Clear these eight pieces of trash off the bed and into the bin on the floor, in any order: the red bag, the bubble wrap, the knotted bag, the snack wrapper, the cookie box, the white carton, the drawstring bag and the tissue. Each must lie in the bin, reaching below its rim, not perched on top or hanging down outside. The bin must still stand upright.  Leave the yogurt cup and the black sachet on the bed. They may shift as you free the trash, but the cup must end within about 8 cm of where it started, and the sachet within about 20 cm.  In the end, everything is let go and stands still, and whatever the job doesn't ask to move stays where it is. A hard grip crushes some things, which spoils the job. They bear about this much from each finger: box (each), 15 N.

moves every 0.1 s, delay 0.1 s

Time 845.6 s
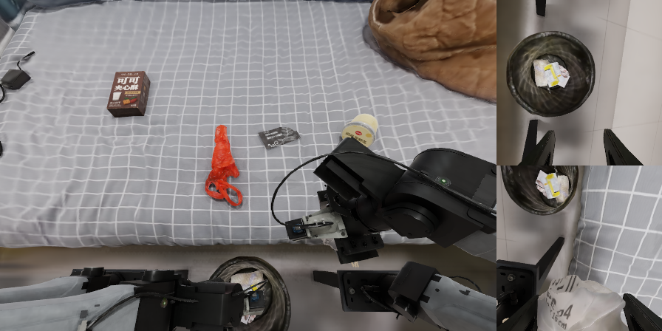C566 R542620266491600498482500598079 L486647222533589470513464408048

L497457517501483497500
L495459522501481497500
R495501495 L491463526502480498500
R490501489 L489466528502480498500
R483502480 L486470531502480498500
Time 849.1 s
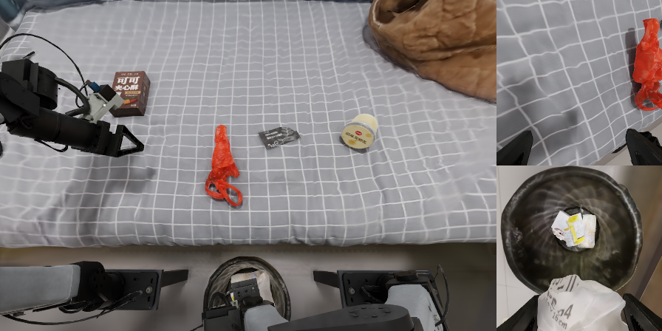C566 R496689223489599498481500598079 L425620318543587524589464473091

R508548501501500496500 L480500536499490498500
R509548501501500496500 L479501536499489499500
R509548501501500497500 L479501536498489499500
R511549502501500497500 L478501536498489499500
R513549502501500496500 L477502535498489499500
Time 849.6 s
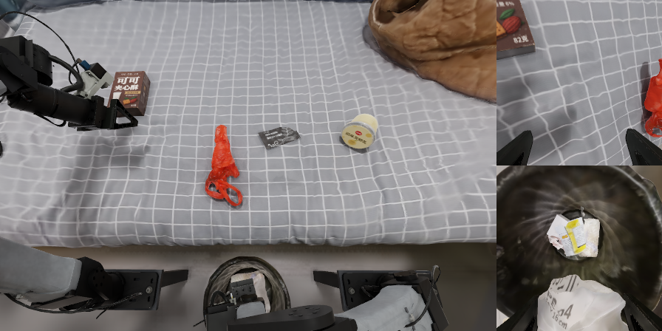C566 R495708222489599498480500598079 L416620337540586530591463482091

R514549503501501496500 L476504533497489499500
R514549503501500496500 L476504533497489499500
R514549503501500496500 L476504533497489499500
R515549503501500496500 L476504533497488499500
R516549503501500497500 L476506533497488500500
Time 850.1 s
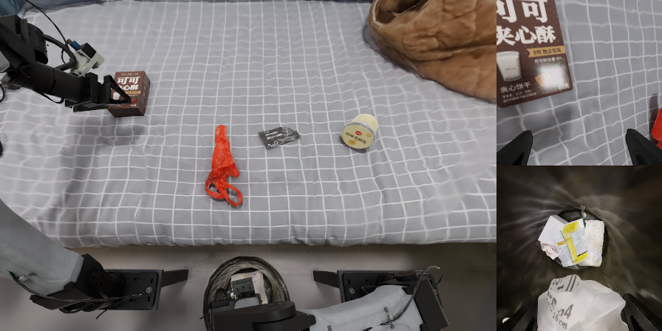C566 R494724222490599498481500598079 L409620351538586534592463491091

R517549504501500497500 L475508532496488500500
R518549504501500496500 L475512531496488500500
R518549504501500496500 L474514531496488500500
R517549504501500497500 L477515525496490499500
R517547504501500497500 L481514518496491500500
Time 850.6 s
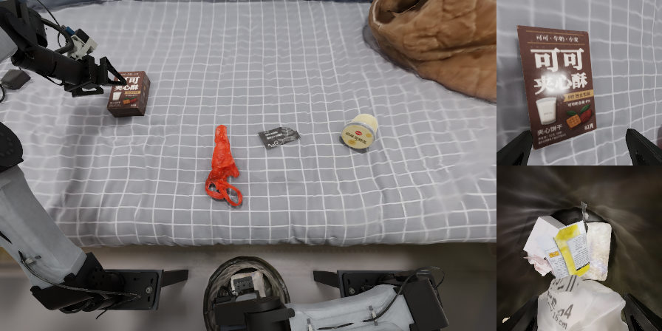C566 R494744221489599498481500598079 L400623367534586538593462501091

R518535504501500496500 L487511509496493500500
R518530504501500496500 L491507502497495500500
R517528504501500497500 L493506499497496500500
R519529504501500496500 L494506497497496500500
R524524505502500495500 L494506497497496500500
